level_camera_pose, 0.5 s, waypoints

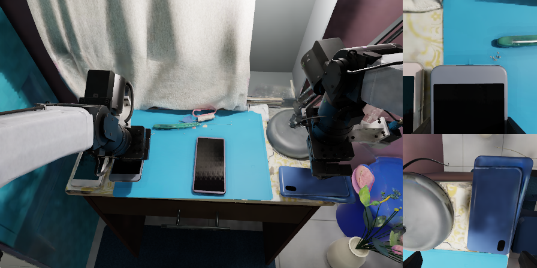R 230 484 301, 13 98 11, -4 12 -99, 94. L -165 536 352, 3 90 43, 100 -1 -5, 68. Camera 581, -1 81 59, 100 1 0
R557621325513598511496512401094 L459634338503590543600499495068

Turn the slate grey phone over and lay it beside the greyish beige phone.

R559623320517599501496501400095 L459634338503590543600499495057
